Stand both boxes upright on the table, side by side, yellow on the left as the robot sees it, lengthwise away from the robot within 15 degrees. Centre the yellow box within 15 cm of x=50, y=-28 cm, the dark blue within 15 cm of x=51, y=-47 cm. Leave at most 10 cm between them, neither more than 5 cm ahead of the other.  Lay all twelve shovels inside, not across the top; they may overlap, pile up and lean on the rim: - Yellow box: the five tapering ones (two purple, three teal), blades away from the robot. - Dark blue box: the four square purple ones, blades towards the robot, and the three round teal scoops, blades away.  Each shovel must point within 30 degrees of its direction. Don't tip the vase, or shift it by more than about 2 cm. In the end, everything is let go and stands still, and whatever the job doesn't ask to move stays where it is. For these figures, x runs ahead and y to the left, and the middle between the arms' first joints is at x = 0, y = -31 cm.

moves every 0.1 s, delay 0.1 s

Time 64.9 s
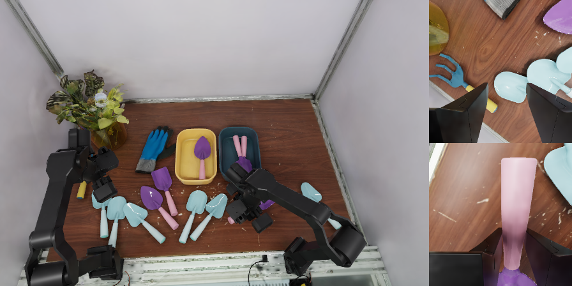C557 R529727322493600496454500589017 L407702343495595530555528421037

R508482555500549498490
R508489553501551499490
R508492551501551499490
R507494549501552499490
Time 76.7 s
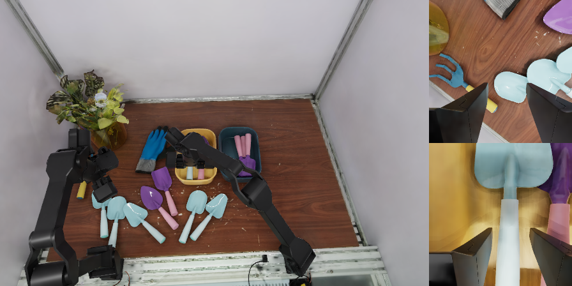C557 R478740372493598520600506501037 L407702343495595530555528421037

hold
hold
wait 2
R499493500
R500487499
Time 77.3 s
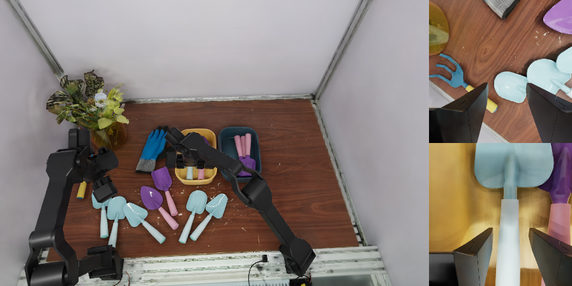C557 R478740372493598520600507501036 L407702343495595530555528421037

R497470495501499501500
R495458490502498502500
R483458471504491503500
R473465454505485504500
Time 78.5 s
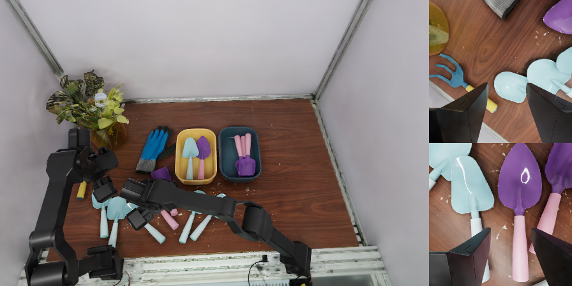C557 R448723319476595519572505569040 L407702343495595530555528421037

R484511473500492497500
R491511485500496497500
R496506496
R499502499
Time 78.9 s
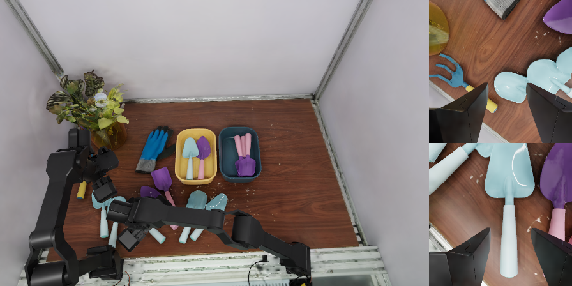C557 R442727309477596517565502576040 L407702343495595530555528421037

hold
hold
hold
hold
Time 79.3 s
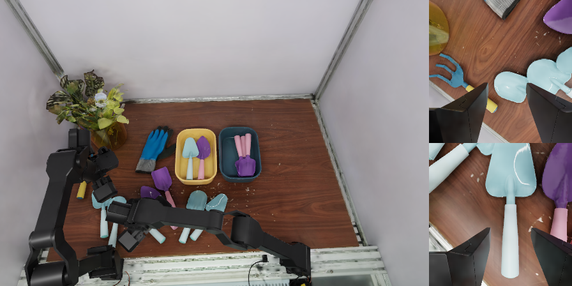C557 R442728309478596517564501576040 L407702343495595530555528421037

R501506501
R501511501499500499500
R501521502499500497500
R501527502
R501527501
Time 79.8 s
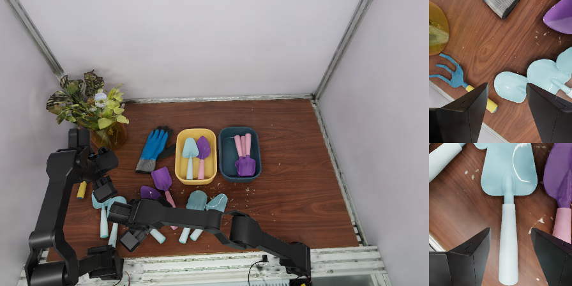C557 R442733310480596517565500576040 L407702343495595530555528421037

R500523500
R499513500
R500508500
R500504500500500499460
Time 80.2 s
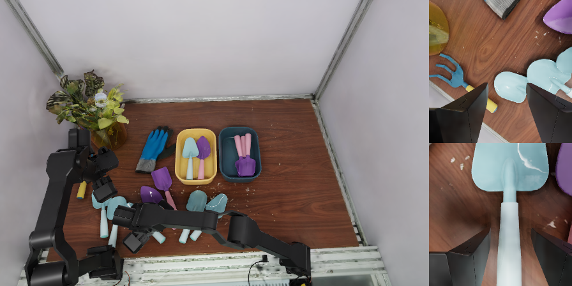C557 R443741310480597516565500576040 L407702343495595530555528421037

R500502500500500499460
R499500500500500500475
R500500500500500500484
R500500500500500500484
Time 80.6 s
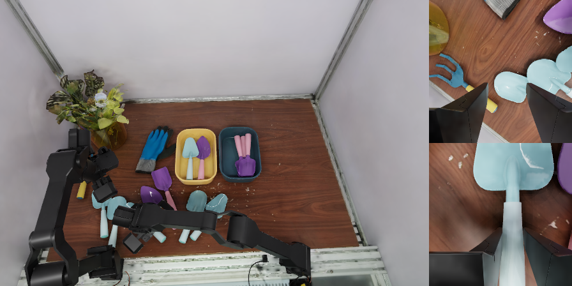C557 R443741310481597516565500576017 L407702343495595530555528421037

R500500500500500500484
hold
R501494501
R502487501
R509473510500502500490
R516462520500504501490
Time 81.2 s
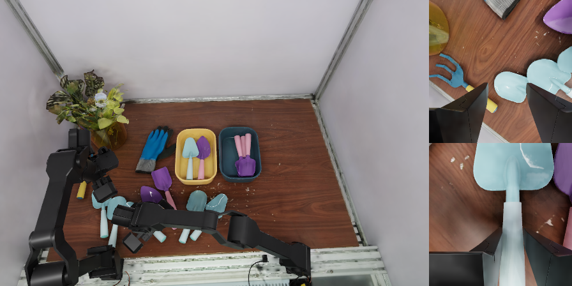C557 R443738310481597516565500576017 L407702343495595530555528421037

R530463536499511502490
R540468548498516503490
R547478556497522503490
R548484558497525504490
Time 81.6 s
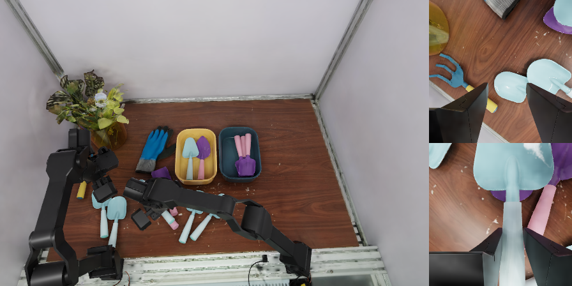C557 R455724326481597518576503564017 L407702343495595530555528421037

R548490558497527505490
R548493559497527505490
R549496559497526505490
R549497559498525505490
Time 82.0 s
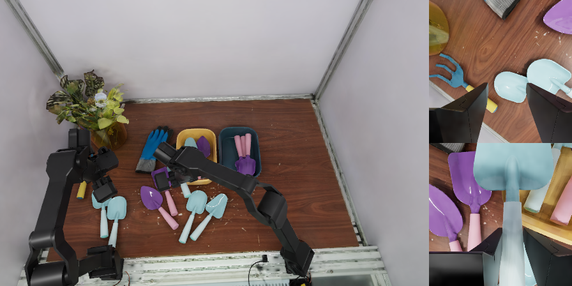C557 R474720350483596521594509532017 L407702343495595530555528421037

R542500550499519503490
R536501543500514502490
R522503528500507501490
R513506517500504500490
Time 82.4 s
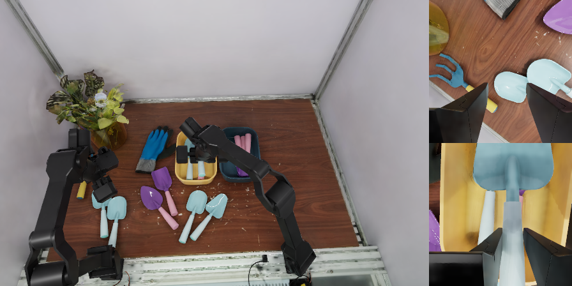C557 R490720370485596524599513507017 L407702343495595530555528421037

R504504506
R501502501
hold
hold
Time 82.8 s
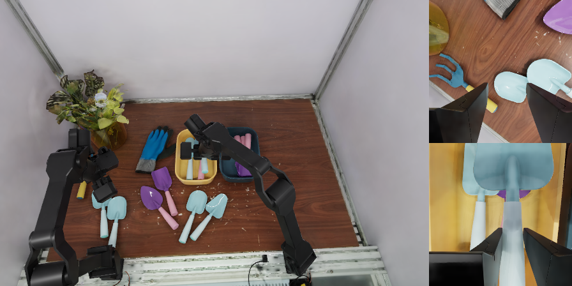C557 R492722373486596524599513505017 L407702343495595530555528421037

hold
R499505500
R500511501
R500522501
R500531500
R500531500
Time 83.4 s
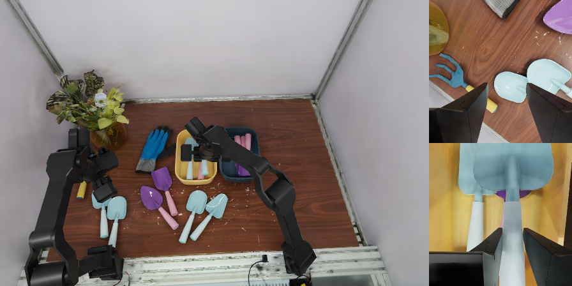C557 R492727373486596525599513505017 L407702343495595530555528421037

R499525500
R499516500
R500510501
R500504500500499501519
